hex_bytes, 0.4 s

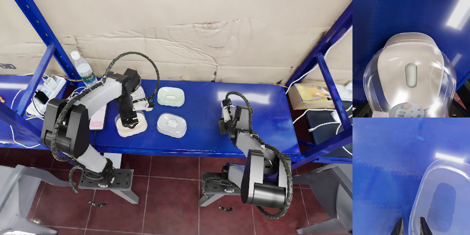R 236 818 434, -11 73 67, 97 -6 23, 22. L -188 774 417, -2 100 -2, 32 -1 -95, 88. Camera 848, 2 88 48, 100 -2 0

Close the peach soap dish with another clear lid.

7CB7F38348007FF800C147FE8028398008008002EA
